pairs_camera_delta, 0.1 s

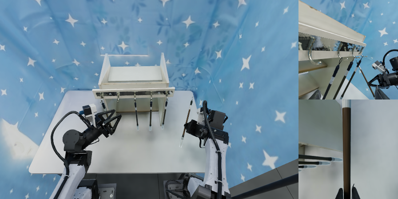R 195 137 773, -37 -6 93, 83 42 35, 9. L -148 65 651, 73 -62 29, 56 29 -78, 64. Camera 849, 1 -65 -76

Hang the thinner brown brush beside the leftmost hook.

R: position x=-18 y=-16 z=-63 rotation rx=+19.6 ry=-8.6 rz=+2.6 grip=-9 | L: position x=+26 y=+1 z=-40 rotation rx=-8.1 ry=+16.9 rz=+12.5 grip=+1
